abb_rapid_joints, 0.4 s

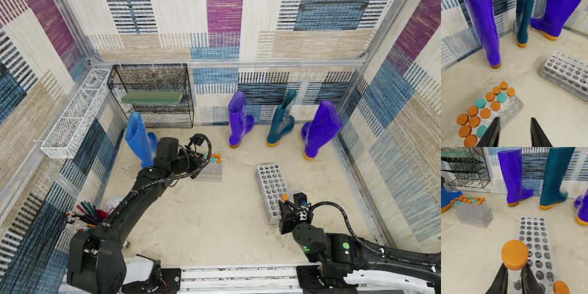R joints 74 34 24 -20 56 27, 190 -151 198, 92 25 -29, 24 -97 -4, 14. L joints -17 76 58 -16 26 16, 360 120 227, 59 -64 -50, -73 -68 2, 31. Camera -114 60 889, 62 0 -78, -2 -100 -1
T_ROB_R: MoveAbsJ [74.3,34.0,24.4,-19.5,56.0,27.2], vmax, fine, tool0;
T_ROB_R: g_MoveTo 14.5;
T_ROB_L: MoveAbsJ [-17.3,75.8,58.3,-15.5,25.9,15.7], vmax, fine, tool0;
T_ROB_L: g_MoveTo 31.1;

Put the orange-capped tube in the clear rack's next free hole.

T_ROB_R: MoveAbsJ [39.6,42.9,37.6,-8.5,0.2,-1.6], vmax, fine, tool0;
T_ROB_R: g_MoveTo 7.9;
T_ROB_L: MoveAbsJ [-34.7,73.2,69.5,-26.2,7.7,4.2], vmax, fine, tool0;
T_ROB_L: g_MoveTo 30.6;
